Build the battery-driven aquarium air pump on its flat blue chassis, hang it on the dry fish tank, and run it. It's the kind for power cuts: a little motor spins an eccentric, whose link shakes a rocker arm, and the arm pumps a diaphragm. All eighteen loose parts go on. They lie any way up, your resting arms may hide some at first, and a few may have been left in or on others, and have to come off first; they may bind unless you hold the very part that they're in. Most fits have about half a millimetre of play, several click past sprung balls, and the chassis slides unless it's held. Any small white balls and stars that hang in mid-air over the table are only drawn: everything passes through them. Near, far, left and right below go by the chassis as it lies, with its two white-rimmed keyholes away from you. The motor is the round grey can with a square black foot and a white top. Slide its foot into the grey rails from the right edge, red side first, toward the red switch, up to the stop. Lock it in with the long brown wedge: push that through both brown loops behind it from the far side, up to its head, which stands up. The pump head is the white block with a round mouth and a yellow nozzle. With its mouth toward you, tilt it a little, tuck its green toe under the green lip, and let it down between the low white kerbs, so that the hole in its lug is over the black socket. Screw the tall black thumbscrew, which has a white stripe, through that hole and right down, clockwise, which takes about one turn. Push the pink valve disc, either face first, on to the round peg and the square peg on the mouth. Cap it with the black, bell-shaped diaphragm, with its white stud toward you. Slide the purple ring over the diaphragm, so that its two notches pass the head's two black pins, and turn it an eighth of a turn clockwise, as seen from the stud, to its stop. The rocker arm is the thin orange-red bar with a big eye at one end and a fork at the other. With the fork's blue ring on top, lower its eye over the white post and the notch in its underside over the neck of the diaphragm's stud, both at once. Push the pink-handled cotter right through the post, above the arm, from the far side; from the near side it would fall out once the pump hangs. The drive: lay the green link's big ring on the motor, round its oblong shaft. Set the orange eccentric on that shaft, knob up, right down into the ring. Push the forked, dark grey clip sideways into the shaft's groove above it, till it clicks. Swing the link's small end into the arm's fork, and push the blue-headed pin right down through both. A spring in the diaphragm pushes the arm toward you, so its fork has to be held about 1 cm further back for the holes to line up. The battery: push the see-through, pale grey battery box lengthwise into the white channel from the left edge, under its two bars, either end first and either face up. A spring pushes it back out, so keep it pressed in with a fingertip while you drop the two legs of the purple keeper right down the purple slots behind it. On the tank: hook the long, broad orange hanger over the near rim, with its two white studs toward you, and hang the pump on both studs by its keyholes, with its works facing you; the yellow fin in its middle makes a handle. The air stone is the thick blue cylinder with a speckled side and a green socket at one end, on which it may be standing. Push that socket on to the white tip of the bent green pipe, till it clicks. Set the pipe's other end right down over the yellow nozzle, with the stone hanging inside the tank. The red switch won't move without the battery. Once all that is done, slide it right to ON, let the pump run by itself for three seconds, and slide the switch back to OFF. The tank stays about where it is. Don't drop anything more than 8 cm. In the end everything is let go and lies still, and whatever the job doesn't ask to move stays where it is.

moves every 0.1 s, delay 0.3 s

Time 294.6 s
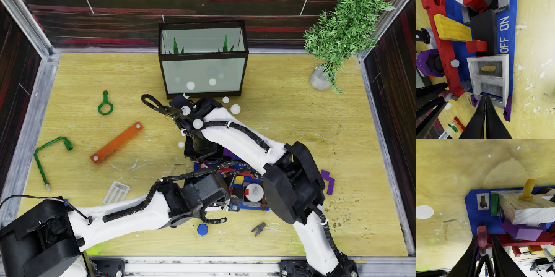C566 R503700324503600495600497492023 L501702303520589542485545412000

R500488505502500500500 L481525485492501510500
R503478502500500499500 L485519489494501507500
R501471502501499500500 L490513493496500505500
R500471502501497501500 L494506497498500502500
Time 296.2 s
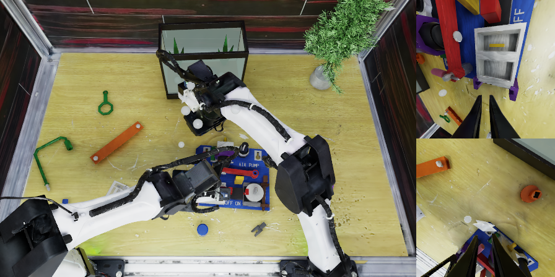C566 R497689347470595510575517563023 L491699307511592537500537407011

R518527538514475504500 L464489552492467491508
R514526529511480503500 L462489551493468491506
R508524519507485503500 L460489549494470491508
R504524514504488503500 L459489550495470491505
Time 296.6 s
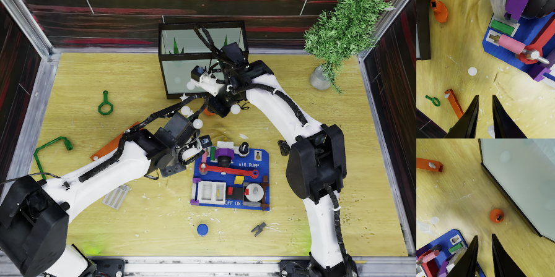C566 R508690365459589519553506585023 L479694328506594534540529413022

R498519507502491503500 L456492547495471492506
R495516503500493503500 L454494545496472492500
R493510501500495503500 L451496542496473492500
R493508501500496503500 L448497540496473492500
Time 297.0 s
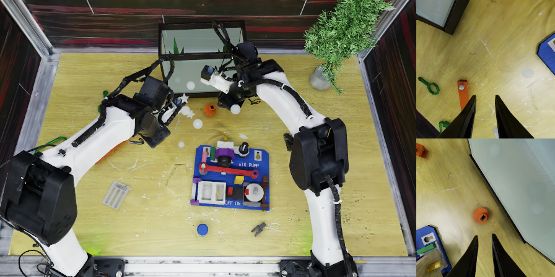C566 R514695372458588521544500590023 L467693344503595530567520428030

R493508501500496503500 L446498539497474492500
R494509500499496503500 L445500537498475492500
R495508500499497502500 L444503533498476492500
R496505500 L444505531498477493500
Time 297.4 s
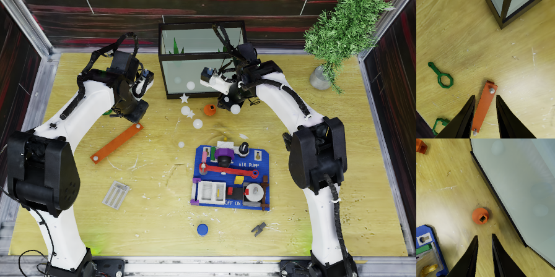C566 R514697372457588520541499591023 L447694362501597526589511456033

R498500501 L450507528499481494500
R498496502 L456508525500484495500
R499496502 L470508520500490496500
R500498501 L481506518501494497500
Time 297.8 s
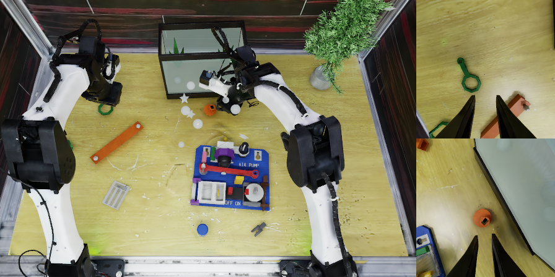C566 R513700372455588518539501592023 L427697374501597524598504482033

L492501511501497499500
L498497505
L500493502
L500492503
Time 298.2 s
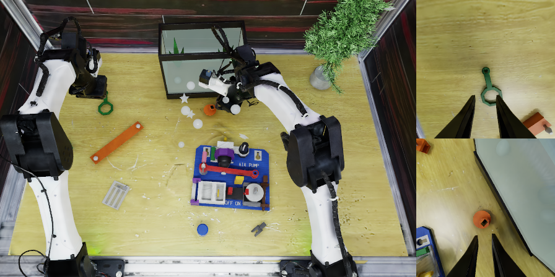C566 R512699372454587518538501592023 L416702381501597524600500494033

L500492503
L500492503
L500493503
L500495502
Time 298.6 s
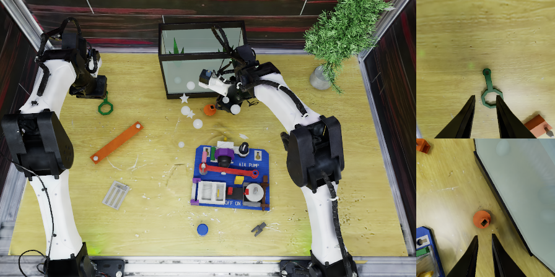C566 R512699372454587518538501592023 L416703381501597523600500495033

L500496501
L500498501
L500498501
L500498501
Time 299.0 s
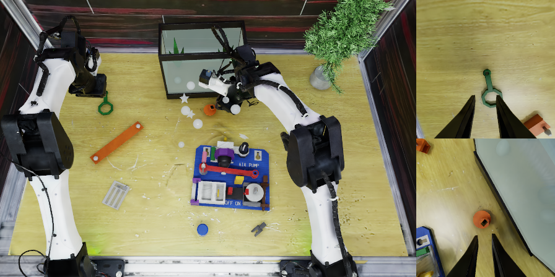C566 R512699372454587518538501592023 L416702382501597524600500495033

hold
hold
R495506501 L502503502500497500500
R490512501 L505507503501494500500
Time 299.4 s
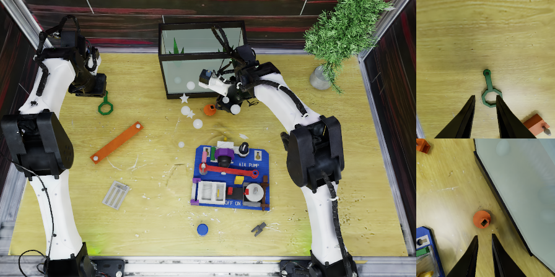C566 R512699372454587518538501592023 L416701382501597525600500495033

R488517503501501500500 L505511505501489500500
R488521504 L505515506501486500500
R488523503 L505520505500486501500
R489525501 L503524504500485501500
R491527500497501499500 L500527503499489501500
R492529499496501499500 L497527502498492501500
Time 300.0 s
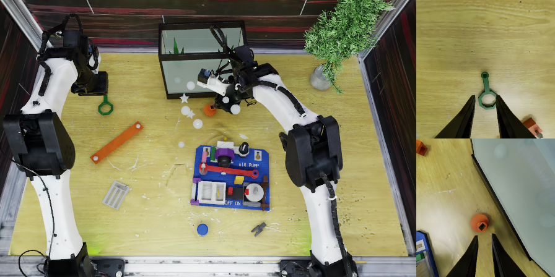C566 R511700374453586521538498592023 L418701383501596527600498503033

R494531496495501498500 L496524502499495502500
R497531492493501497500 L496519501499497502500
R499531489492501497500 L495516502499497502500
R500532488492501497500 L495518502499498502500
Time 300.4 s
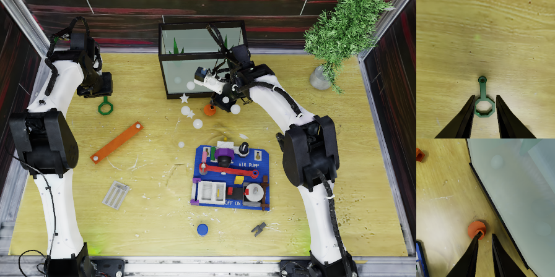C566 R508700377452584524539495592023 L419705384499596527599498512033

R500532487491501497500 L494520502499498502500
R500532487491501497500 L495516503500498502500
R501531487491501496500 L495512502
R502530486491500496500 L496510502
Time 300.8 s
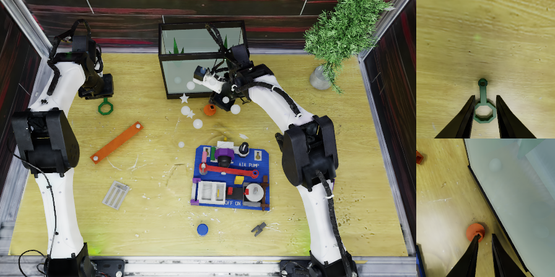C566 R507700378452584526539494592023 L419707385499596526599498513033

R503530485491500496500 L496511500
R504530484491500496500 L496511499499498502500
R504529484490500496500 L496511499499498502500
R505529484490499496500 L497511498
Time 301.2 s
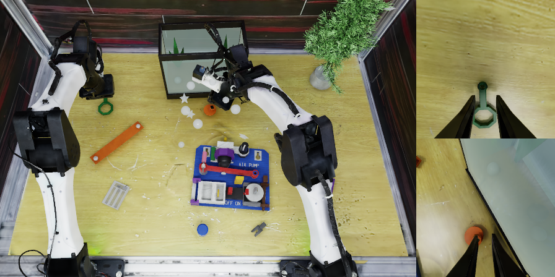C566 R506700379451583528540493591023 L419709386499596527599498513033

R505528483490499496500 L498510498
R505528483490499496500 L499506498
R506528483490499496500
R506527483490499496500
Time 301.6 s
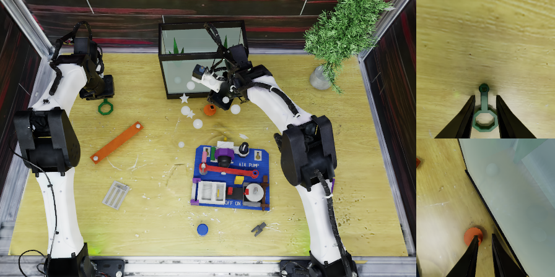C566 R506700379451582528540493591023 L418711386497596527599499514033

R506527483490499496500
R505518484494499497500
R505508484497500499500
R505496484500500500500
R507485482501500501500
R505468480504504502510
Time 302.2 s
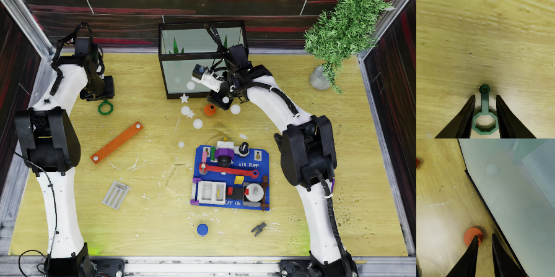C566 R506700380451582529540492591023 L418711386496596527599500515033

R500443480509507502510
R500445480510518502513
R497446492514528504508
R497444513520533507507
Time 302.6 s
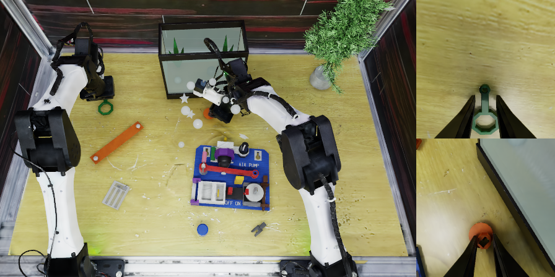C566 R508708369452585521541501591029 L418711386496596527599500515033

R497438528522535511500
R499438537524539515500
R498438541526542518500
R498441543527540519500
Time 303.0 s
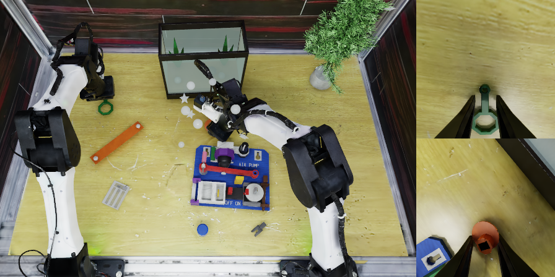C566 R509711357463589527559500581041 L418711386496596527599500515033

R499445543526537519500
R499452540524528516500
R495460537522521512500
R492460535521514509500
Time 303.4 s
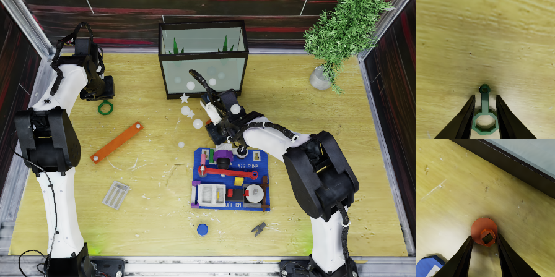C566 R511711357471585543583500556042 L418711386496596527599500515033

R500500500500500500500
R500500500500500500500
R503498497
R504497497
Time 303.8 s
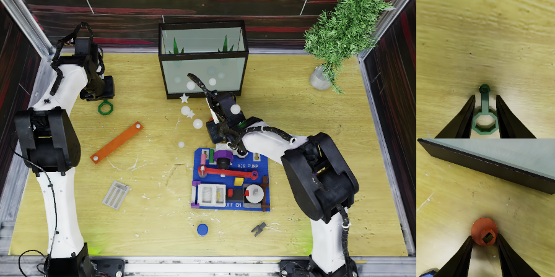C566 R511711359475582552591501542042 L418711386496596527599500515033

R504496497
R504495497
R504494497
R504493497
R505492496
R505492496
R505491496
R505490496
R505489496
R505488496
R505482496
R505476496
R506471495
R506465494
R507459493
R507453493
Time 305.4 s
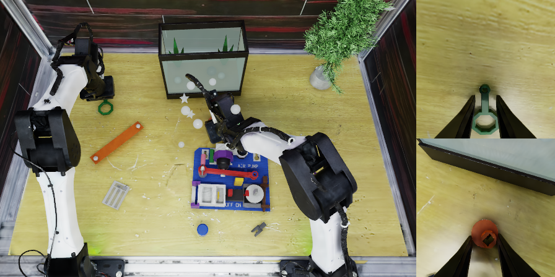C566 R511711359475582552591501542042 L418711386496596527599500515033

R506449495
R505444498503499502500
R502444502505499503500
R500444506508499504500
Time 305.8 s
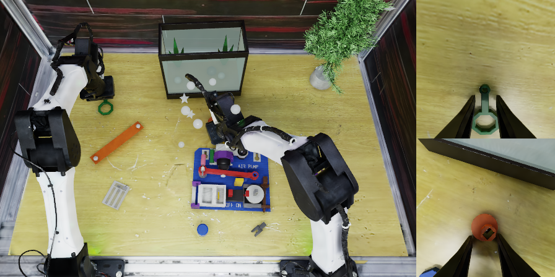C566 R512711357477585548591501542042 L418711386496596527599500515033

R498444510510499506500
R497444511510499506500
R497444511510499506500
R497444511510499506500
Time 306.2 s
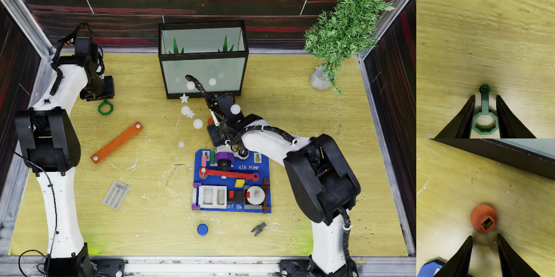C566 R513711354480588543591501541042 L418711386496596527599500515033

R497444511510499506500
R497444511510499506500
R498438511510499506500
R498432511510499506500
R497425511510499506500
R496425513512499506500
R494425516514499508500
R492425520516499509500
R491425522517499510500
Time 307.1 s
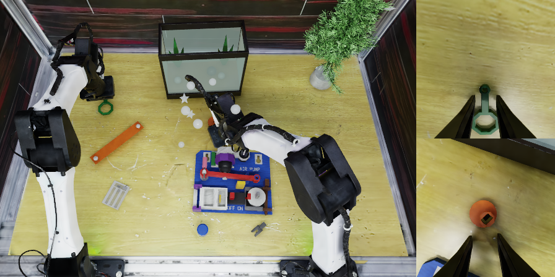C566 R515711352482590539591500541042 L418711386496596527599500515033

R490425523517499510500
R490425523517498510500
R489426524518499511500
R487426527519499512500
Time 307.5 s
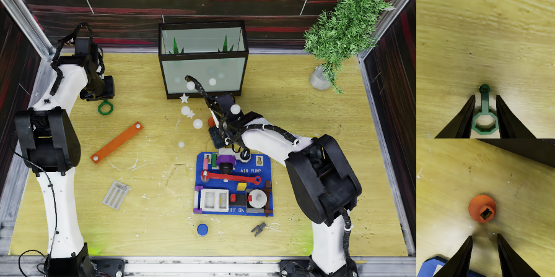C566 R515711351483591537591500541042 L418711386496596527599500515033

R486430528520499512500
R487433526518500511500
R490444520514500509500
R493456515510501506500
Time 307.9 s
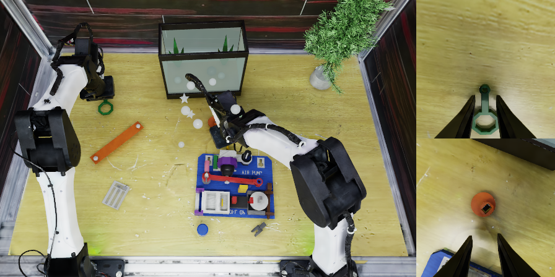C566 R515706350482591537590500543042 L418711386496596527599500515033

R497472509506501504500
R499481505505501503500
R500484505505501503500
R499483506505501503500
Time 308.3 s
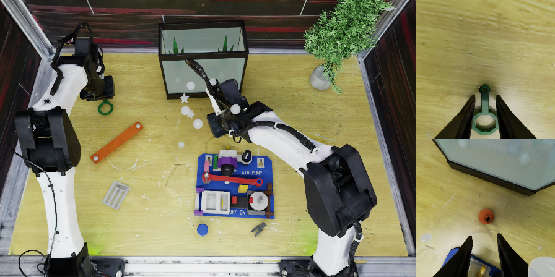C566 R512693355476586546590501544042 L418711386496596527599500515033

R499483506505502503500
R499483506505502504500
R499483506505502503500
R499486506504502503500
R500493505503501502500
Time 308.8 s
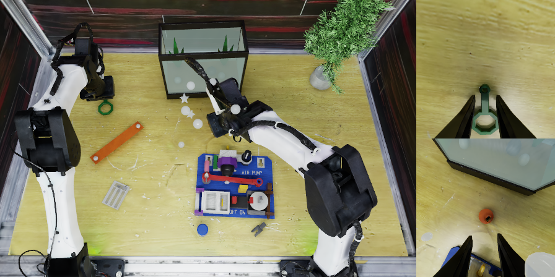C566 R512693354477586545590501544042 L418711386496596527599500515033

R500499504
R500501503
hold
R500502500
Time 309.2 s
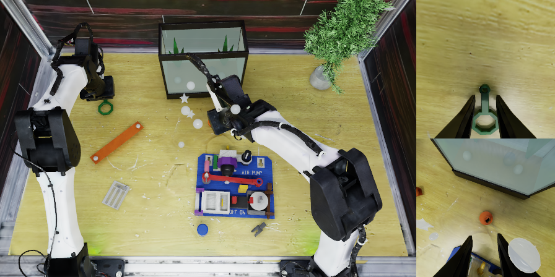C566 R512689355475584548590501544042 L418711386496596527599500515033

R500502499
R501503499
R501503499
R501503499
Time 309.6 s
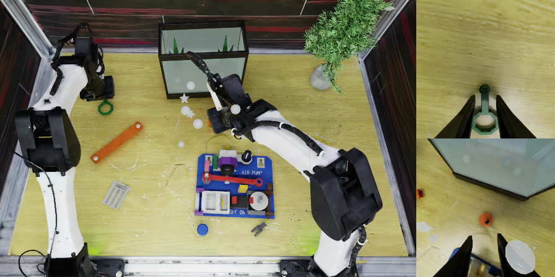C566 R512688356474583550590502544042 L418711386496596527599500515033

R501503499
R501503499
R500503499
R500503499
R500503499
R500502499
R500502499
R500502499
R500502499
R500502499
R501502499
R501502499
R501502499
R504513495490502495500
R508523492481504491500
R506528495476505488500
R506530496473505487500
R505525496478505489500
R505520497482504492500
R506513493488502495500
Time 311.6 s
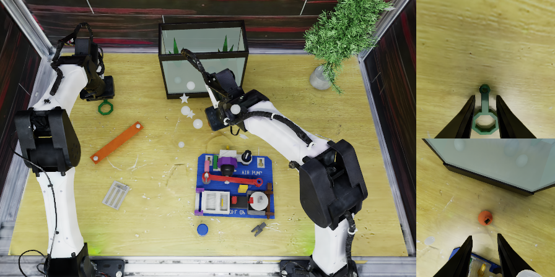C566 R512692357481590539591501541042 L418711386496596527599500515033

R505507493492501497500
R505505493494501498500
R503503496496500499500
R501502498497500500500
